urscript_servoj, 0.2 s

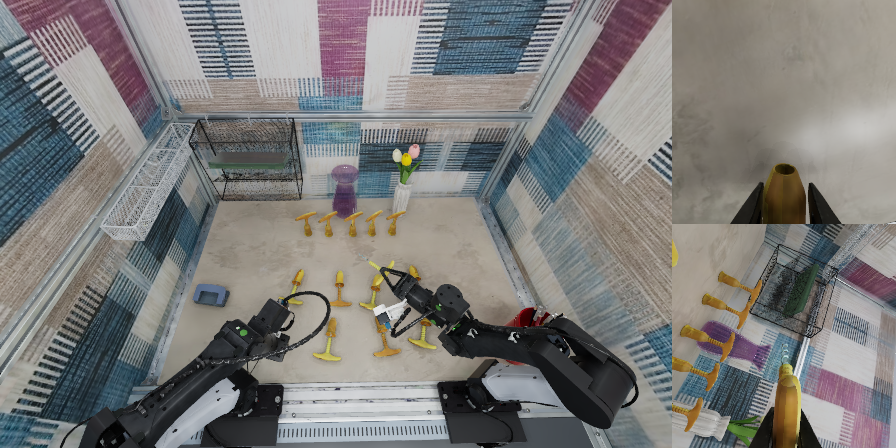R joints 36 74 12 61 -8 -115, 275 -74 192, 71 70 -2, -28 31 91, 12. L joints -35 45 23 -52 -5 -17, 130 231 48, 25 -8 -96, -30 -95 0, 28. Camera -113 60 883, 63 0 -78, -1 -100 -1
servoj([0.6316, 1.2832, 0.2153, 1.0648, -0.1414, -2.0145]) # right
rq_move(221) # right
servoj([-0.6077, 0.7836, 0.4006, -0.9080, -0.0886, -0.2890]) # left
rq_move(176) # left

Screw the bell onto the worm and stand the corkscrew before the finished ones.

rq_move(255) # right
servoj([-0.5196, 0.9272, 0.5824, -0.7963, 0.0626, 0.1524]) # left
rq_move(255) # left
